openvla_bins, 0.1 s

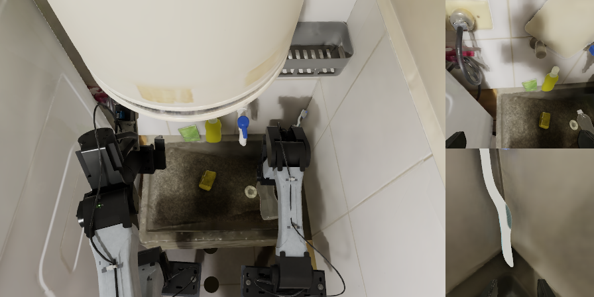R 253 -27 1154, 59 -44 68, 76 59 -28, 35. L -187 -21 697, 4 -50 87, 100 5 -2, 92. Camera 1097, 1 -44 -90

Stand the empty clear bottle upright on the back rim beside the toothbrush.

128 128 128 128 128 128 97 128 128 128 128 128 128 255
